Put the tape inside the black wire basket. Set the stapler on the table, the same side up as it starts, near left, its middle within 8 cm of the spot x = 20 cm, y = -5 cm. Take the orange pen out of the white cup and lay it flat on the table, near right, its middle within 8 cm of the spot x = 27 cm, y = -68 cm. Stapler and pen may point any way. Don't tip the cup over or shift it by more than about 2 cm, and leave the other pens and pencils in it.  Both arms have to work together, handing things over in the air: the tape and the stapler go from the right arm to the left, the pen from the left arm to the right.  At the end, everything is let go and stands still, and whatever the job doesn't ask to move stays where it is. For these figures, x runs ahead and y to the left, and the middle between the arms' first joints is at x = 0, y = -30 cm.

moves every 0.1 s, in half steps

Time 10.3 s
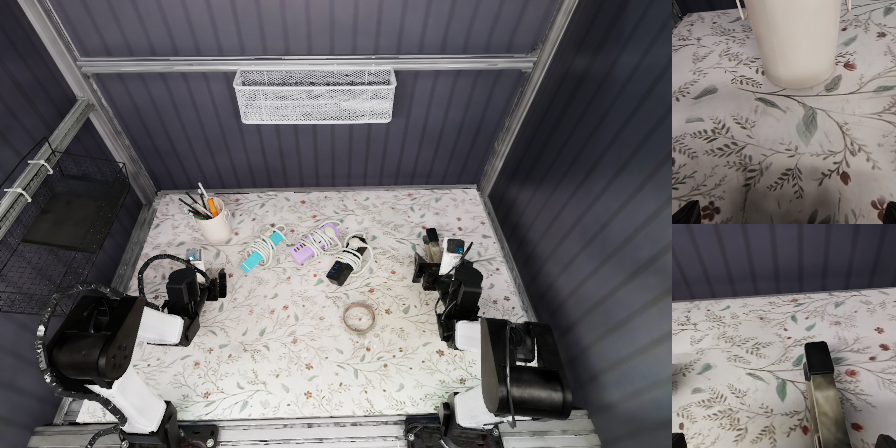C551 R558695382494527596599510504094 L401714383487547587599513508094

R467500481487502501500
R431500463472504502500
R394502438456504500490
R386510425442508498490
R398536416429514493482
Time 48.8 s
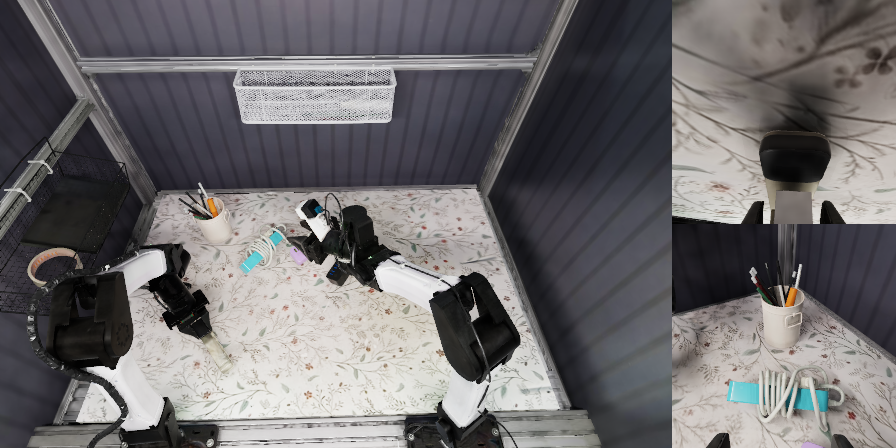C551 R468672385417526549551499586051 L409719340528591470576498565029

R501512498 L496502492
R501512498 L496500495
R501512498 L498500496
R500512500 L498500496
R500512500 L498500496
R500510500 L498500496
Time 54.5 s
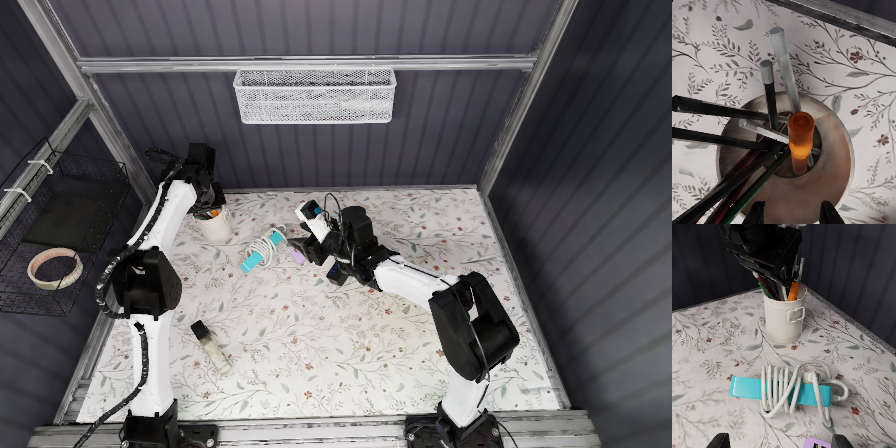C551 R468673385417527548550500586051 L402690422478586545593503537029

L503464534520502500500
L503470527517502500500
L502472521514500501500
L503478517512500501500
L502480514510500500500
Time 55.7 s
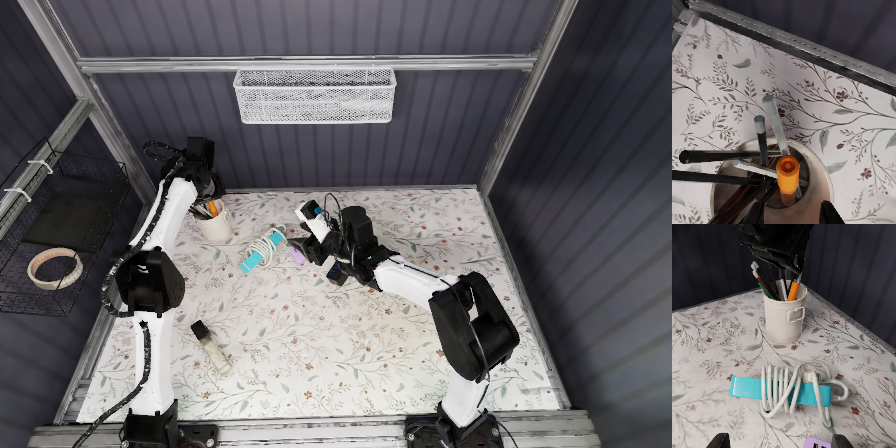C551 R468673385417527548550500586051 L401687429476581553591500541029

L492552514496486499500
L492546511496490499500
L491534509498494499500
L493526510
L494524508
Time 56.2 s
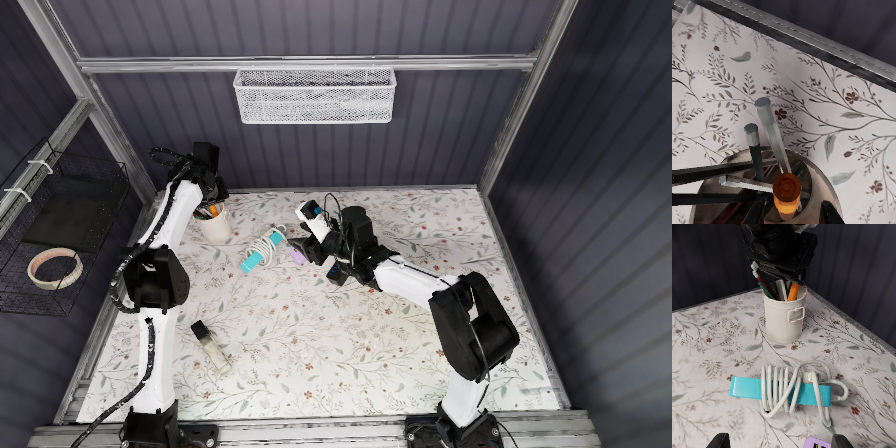C551 R468673385417527548550500586051 L400693431474582551590501544029

L494530508
L493538507
L493546507
L492548504496496499500
L493548503496496499500
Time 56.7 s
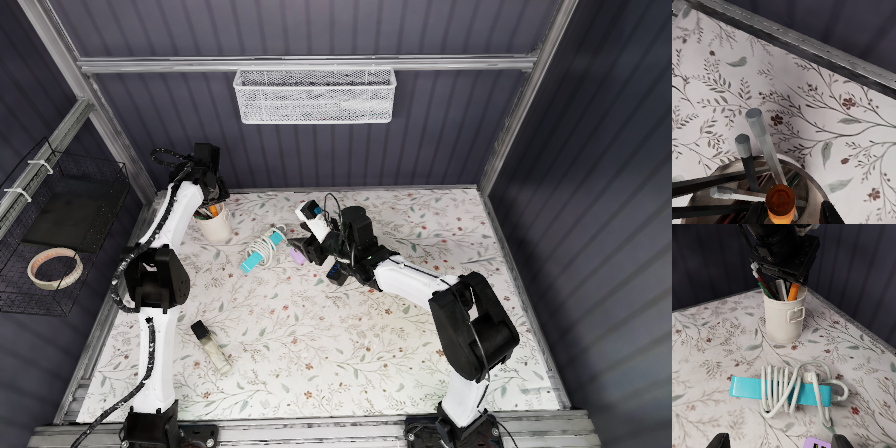C551 R468673385417527548550500586051 L401694432474581552590500544029

L492544501496496499500
L493534503
L493528503
L492528501
L493528500
L493528500
L493528500
L493528500
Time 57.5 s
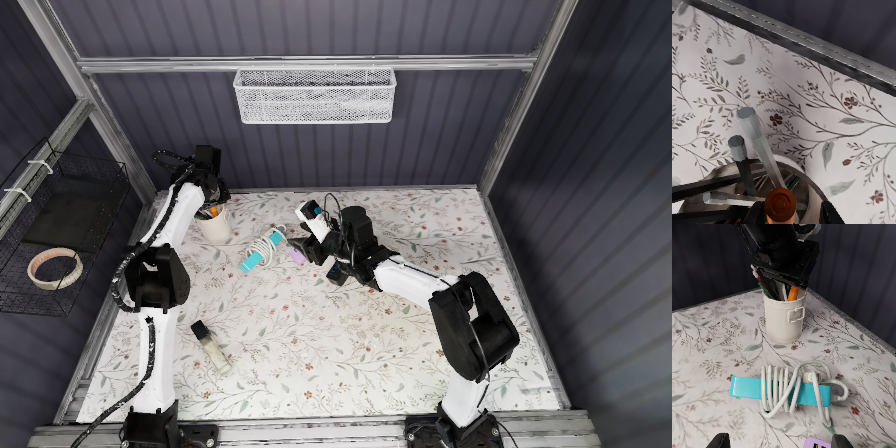C551 R468673385417527548550500586051 L401696433474581552590500544029

L493528500496496499500
L491528499496496499500
L491528499496496499500
L493526500
L493526500
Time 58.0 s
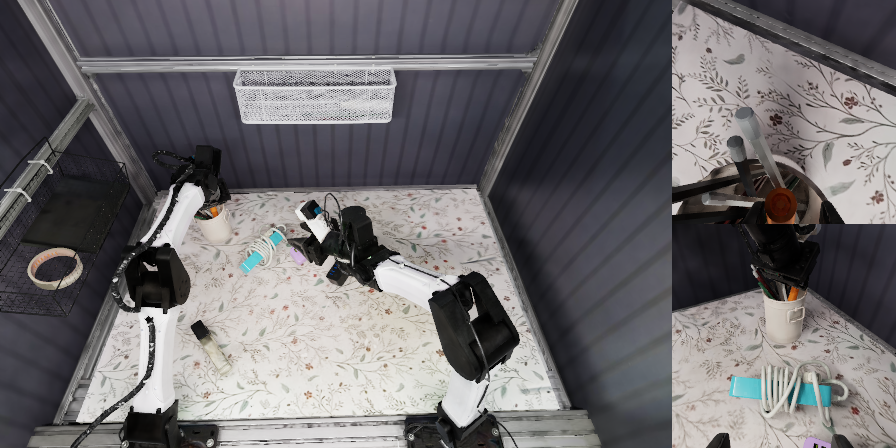C551 R468673385417527548550500586051 L401696433474581552590500544029

L491526499
L491524499
L491522499
L493524500
L491522499
L491522499
L491524499
L491522499
L491524499
L493524500
L493522500
L493524500
L491522499
L491522499
L493524500
L491524499
L491522499
L493522500
L491522499
L491522499
L491522499
L491524499
L491524499
L493522500
L493522500
L491522499
L491522499
L493524500
L493524500
L491522499
L491522499
L491522499
L493522500
L493522500
L491522499
L491522499
L491522499
L491522499
L493522500
L493522500
L493522500
L494522498
L494522498
L494522498496498499472
L494522498496498499472
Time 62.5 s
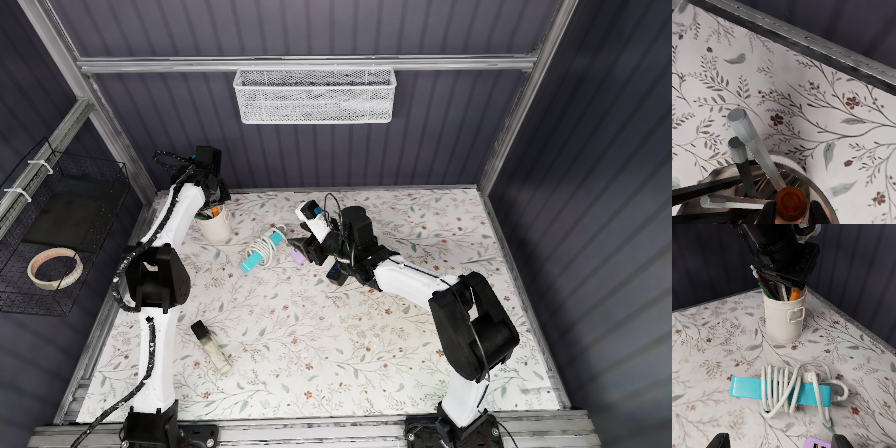C551 R468673385417527548550500586051 L400696433474581552590501544017

L494522498496498499484
L494522498496498499484
L494522498496498499484
L494522498
L494522498
L494520498
L497520498
L497520498
L497520498
L497520498
L497520498
L497520498
L497520498496498499514
L498520496496498499511
L498518496496500499509
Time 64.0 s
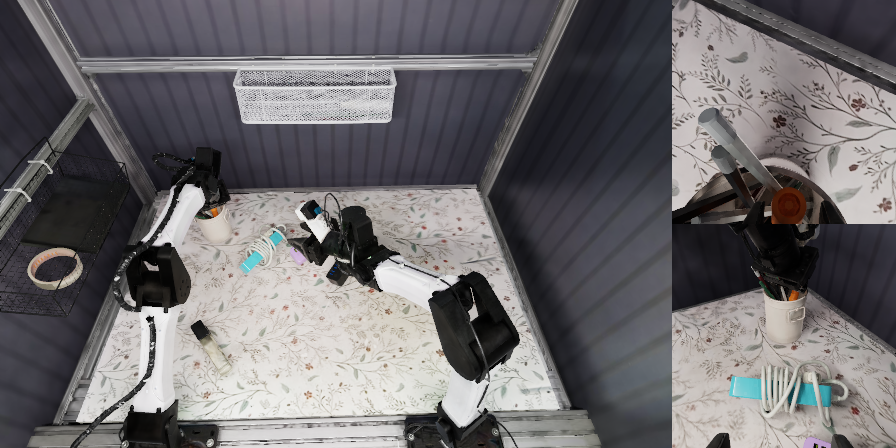C551 R468673385417527548550500586051 L399699433473582551589501546028

L502506494
L506490495
L508480499
L508482499
L508482499
L508482499
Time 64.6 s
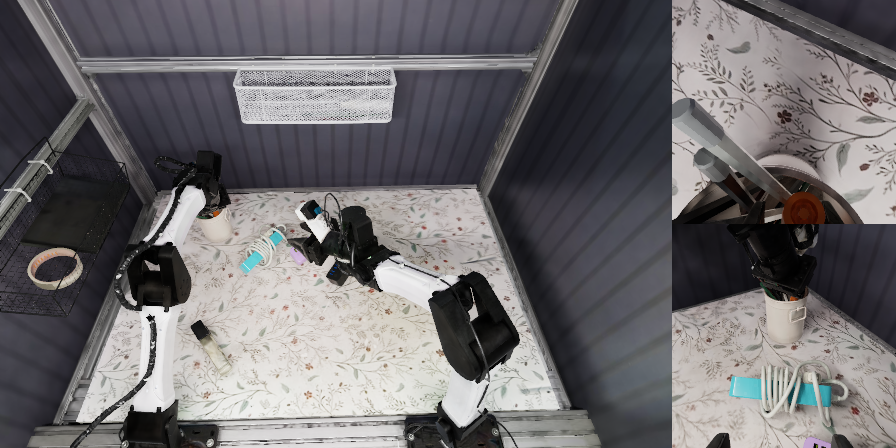C551 R468673385417527548550500586051 L399702432473583549589502546028

L508482499
L507478500
L509476501
L509476501
L509476501
L509476501
L509476501
L509476501
L509476501
L509476501
L509476501
L509476501
L509476501
L507476500
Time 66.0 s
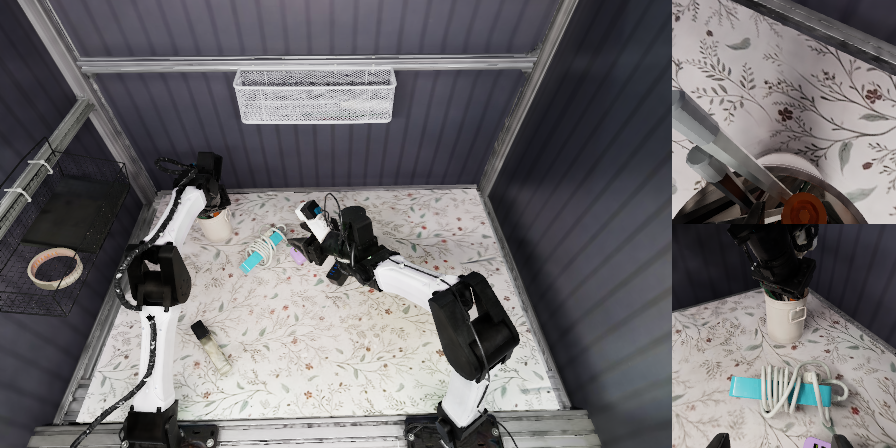C551 R468673385417527548550500586051 L398703432473583548589503546028

L506474502
L504474501
L506474499
L506474499
L506474499
L506474499
L506474499
L506474499
L504476501
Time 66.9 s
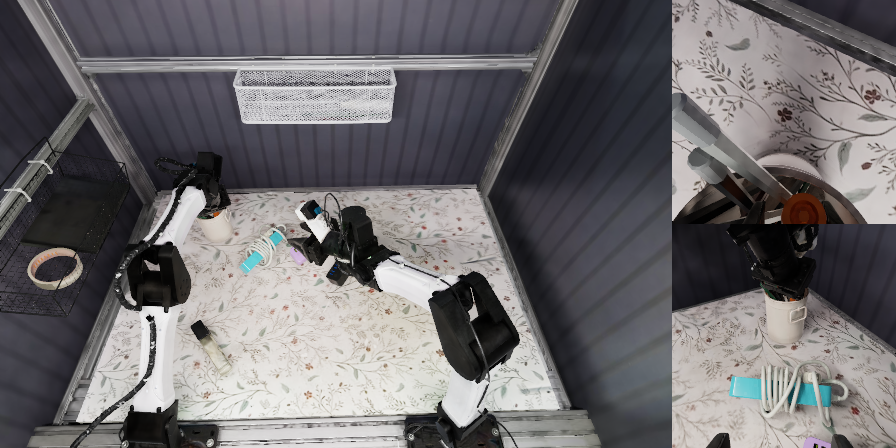C551 R468673385417527548550500586051 L399703432473583548589502546028

L502478501
L502482501
L502482501
L502482501
L502482501503500500473
L502482501503500500473
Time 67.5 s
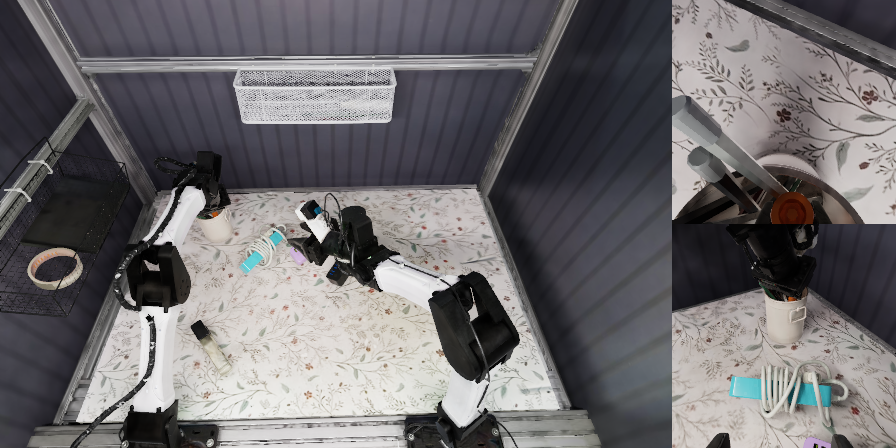C551 R468673385417527548550500586051 L399702432473583549589502546018

L502482501503500500483
L500482500503500500484
L500482500503500500484
L502482501
L502482501
L502482501
L500482500
L500482500
L502482501
L502482501
L502482501
L500482500
L500482500
L500482500
L500482500
L500484500
L500484500
L500484500
L502484501
L502486501
L499486502
L499486502
L500486503
L502486501
L502486501
L500488503
L500488503
L500488503
L498476503504500501490
L495466504507498500490
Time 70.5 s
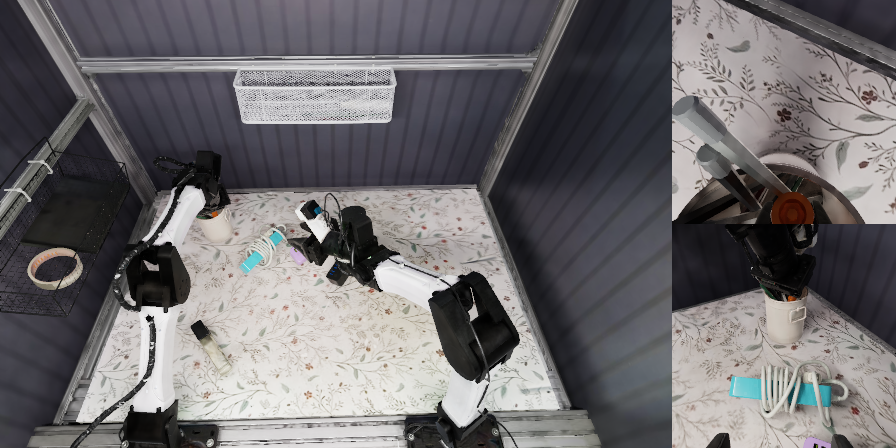C551 R468673385417527548550500586051 L399701432473583549589502546018

L490442507513498499490
L486418509520496500490
L483400513524496500490
L478392514527496500490
L475390514527496500490
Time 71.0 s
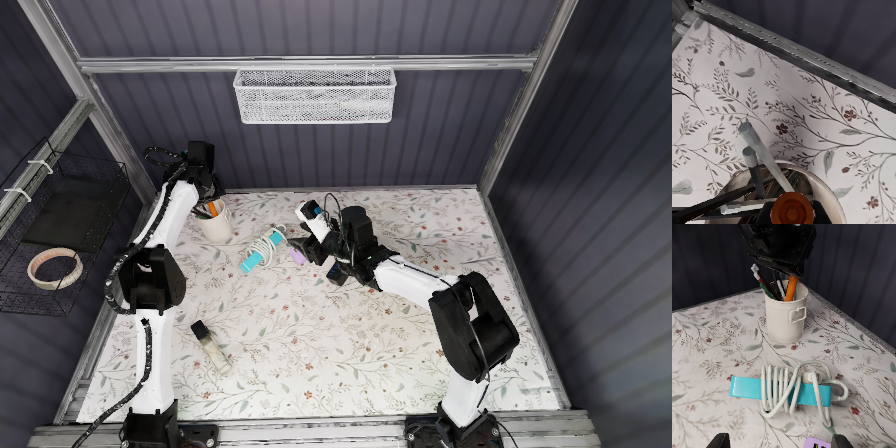C551 R468673385417527548550500586051 L398689433473578556589497546018

L476394512527496500490
L484390506527496500490
L491386496526498499490
L494376491528498498490
L494368488530498499490
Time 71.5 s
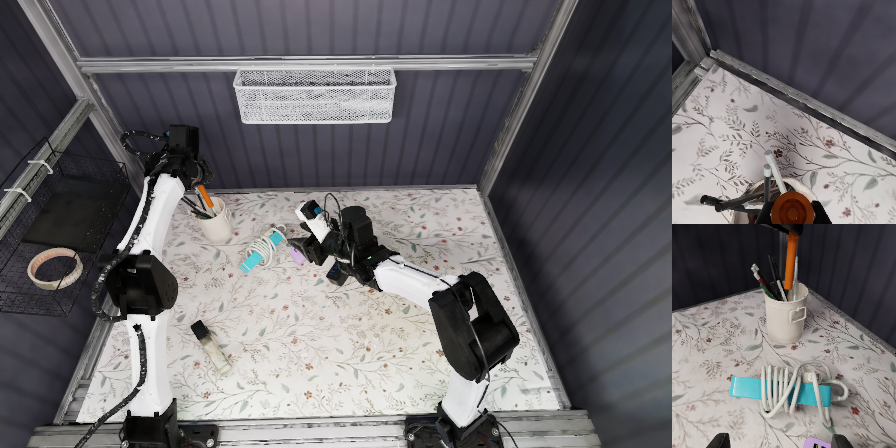C551 R468673385417527548550500586051 L396669432473570566588490546018

L509382477528506495490
L524400470527512493490
L564450455521532485490
L603488449518548478490
L633516448518564476490
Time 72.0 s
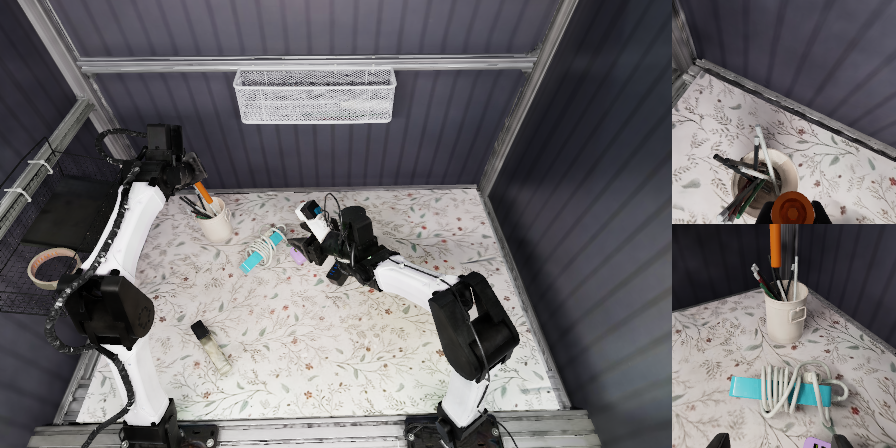C551 R468673385417527548550500586051 L403657419488565575591478534018

L657518453520572472490
L663514455524576470490
L663506452525576469490
L662502446525578469490
L664500440525578466490
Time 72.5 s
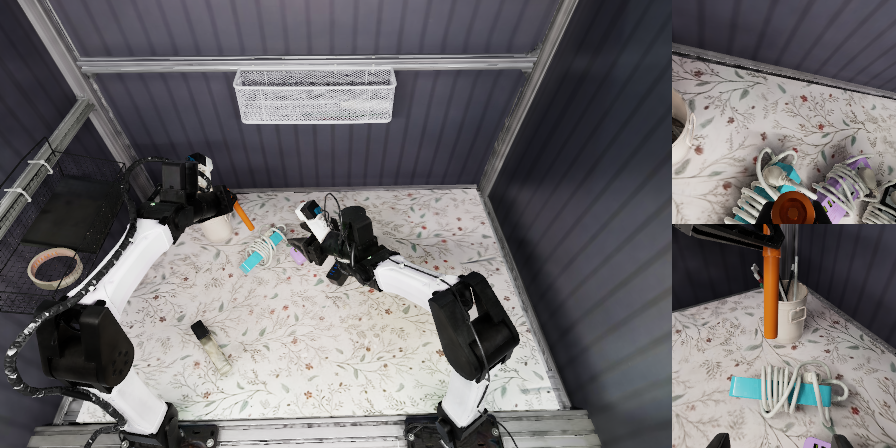C551 R468673385417527548550500586051 L430665404532560574591459493018

L649490440525574469490
L633484438525568471490
L590474464522548479490
L553472484521530485490
L528474503517516493490
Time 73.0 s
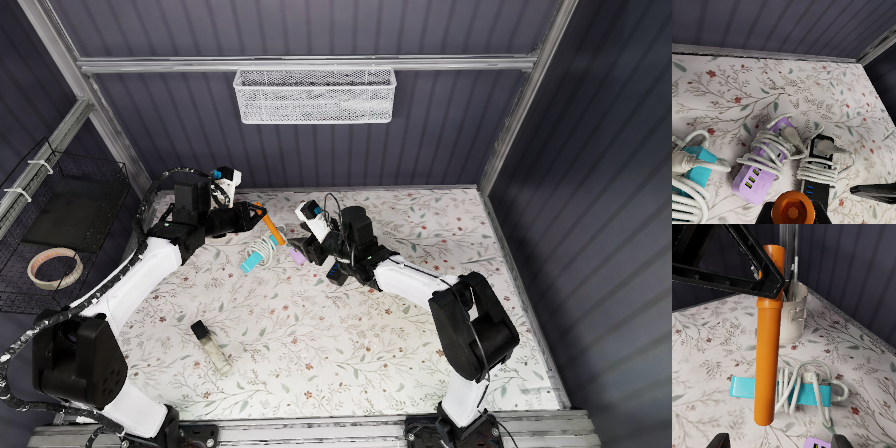C551 R468673385417527548550500586051 L448665395560548564578449465018

L516486504514510495490
L512492504510508497490
L512496504508508499490
L510496503507508497490
L510496503508506499490
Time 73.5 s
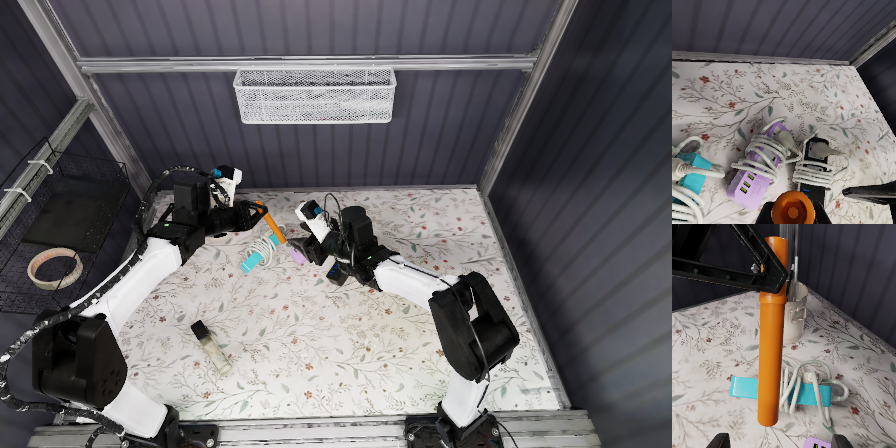C551 R468673385417527548550500586051 L449664395562546563577449462018

L509496504508506499490
L509498504507506500490
L509498504506506499490
L509498504506506499490
L509498504506506499490
L509498504506506499490
L509498504506506499490
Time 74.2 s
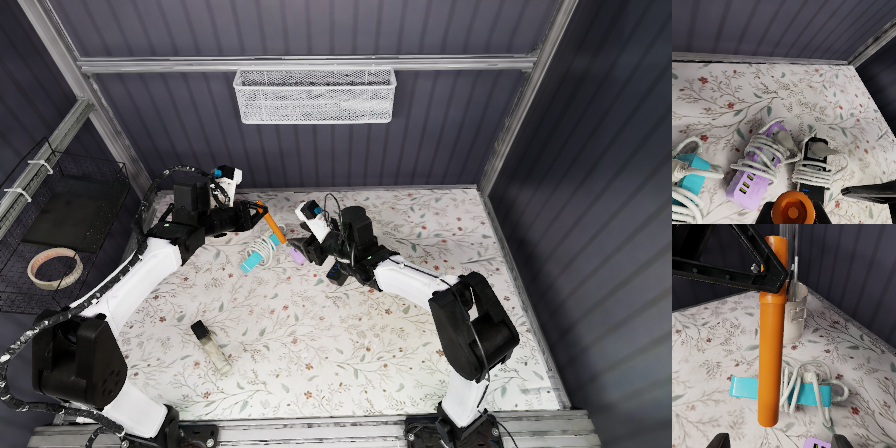C551 R468673385417527548550500586051 L449663395562546563577449461018

L508498503506504499490
L506500505506504499490
L505504504
L503506502
L502508501
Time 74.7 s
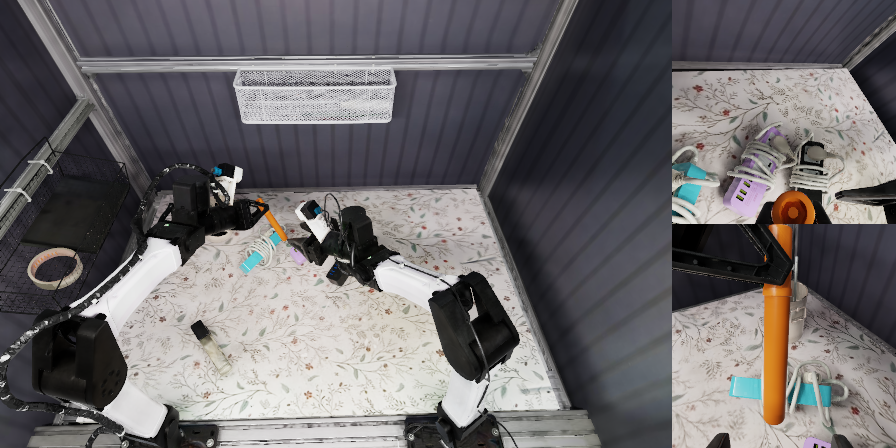C551 R468673385417527548550500586051 L450662395564543564576450458018

L502510501
L502510501
L502510501
L502510501
L502510501
L502508501
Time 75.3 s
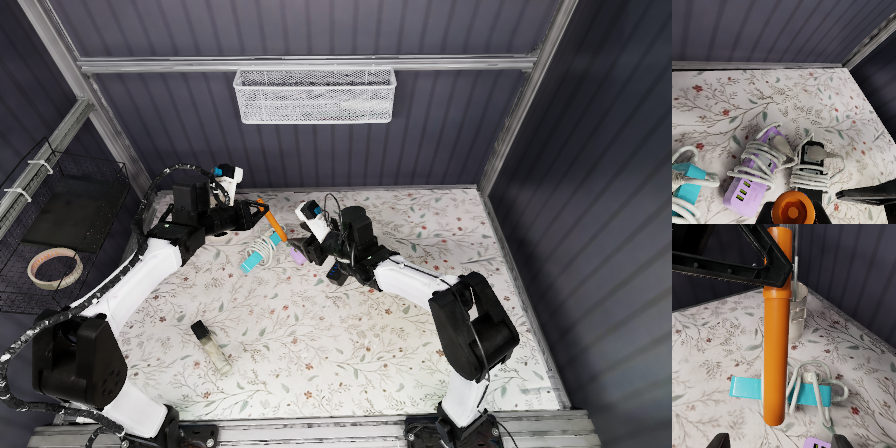C551 R468673385417527548550500586051 L450662395564543564576450458018

L502508501
L502508501
R485494504498502503500 L502506501
R469486509495504506500 L502506501
R456490517495504506500 L502506501
R454498523496504505500 L502506501
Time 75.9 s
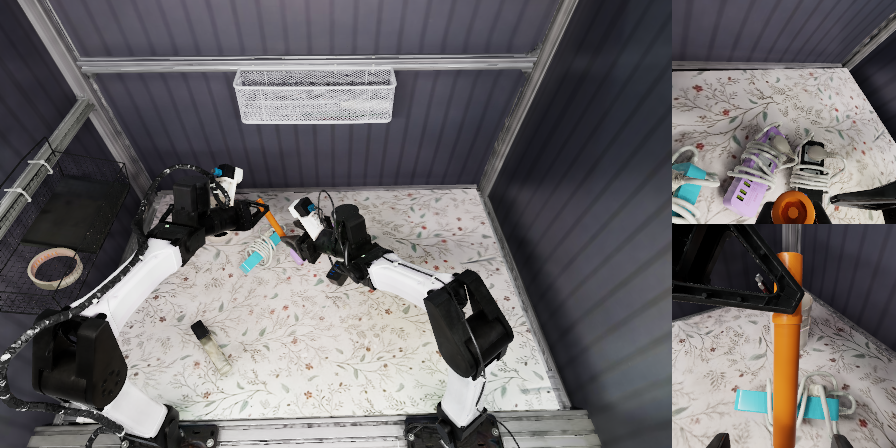C551 R463671385416526548550502586051 L450662395564543564576450458018

R470508521496504502500 L502506501
R478512521 L502506501
R480506520 L502506501
R476502520 L502506501
R481502513 L500504500
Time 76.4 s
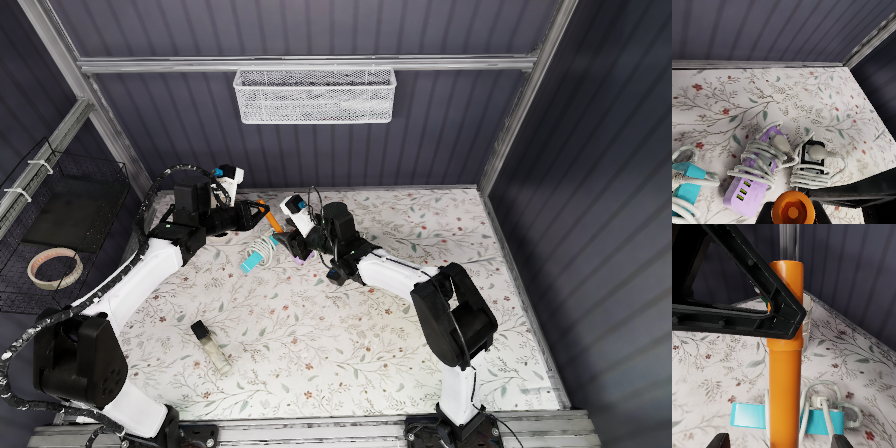C551 R459673389417526549551503586051 L450663395564544563576450458018

R485504511
R485504511
R483504513
R485506511
R486506509
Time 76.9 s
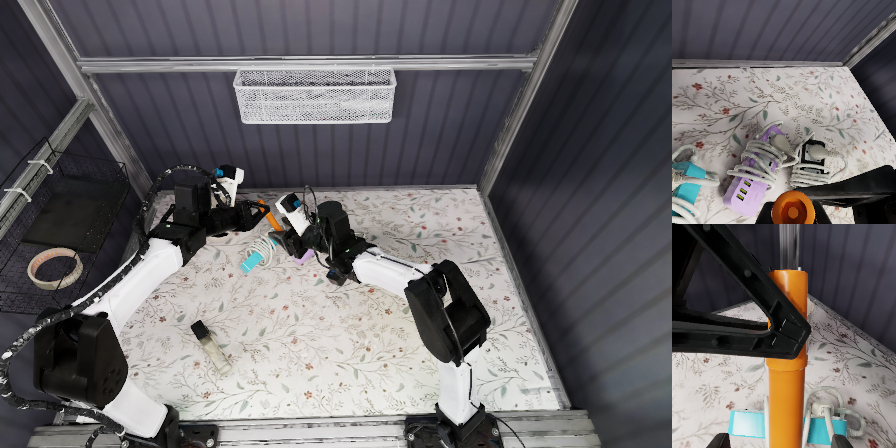C551 R456674390417526549551503586051 L450663395564544563576450458018

R486506509
R489504509
R493504507
R496502505
R496502505
R496502505
R496502505
R496502505
R496502505
